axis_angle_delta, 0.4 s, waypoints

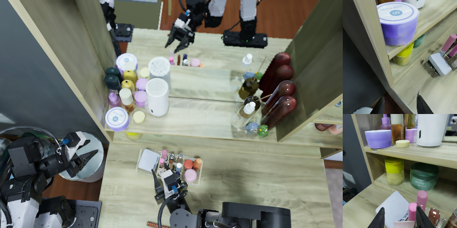R 159 14 114, 86 51 -11, 50 -86 -5, 38. L 207 237 141, 62 -62 -48, -71 -71 0, 38. Camera 16 -23 896, 40 2 -92, 8 -100 1

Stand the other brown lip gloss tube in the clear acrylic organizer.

right position: -0.6 5.6 5.0; rotation: -0.76 -0.07 0.64 11.3; gripper: 3.8
left position: 0.0 0.0 0.0; rotation: 0.89 -0.06 0.45 0.2; gripper: 3.9
